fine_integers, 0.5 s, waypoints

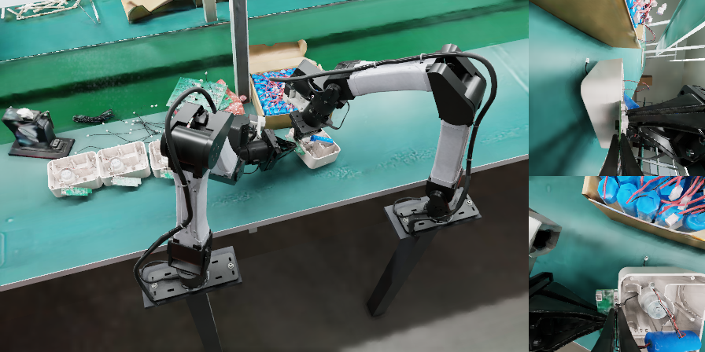R 280 -31 77, 21 29 -93, 28 -93 -23, 2. L 261 -8 64, 17 -94 -30, -3 -31 95, 2. Camera -443 269 1004, 55 -16 -82, -27 -96 0
27975,-3070,7708,-28247,-3623,-3579,209,26150,-815,6420,18755,874,1788,192

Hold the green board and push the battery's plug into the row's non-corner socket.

27579,-3351,6580,-28512,-3414,-3228,0,25751,-1406,7943,18334,291,1838,0
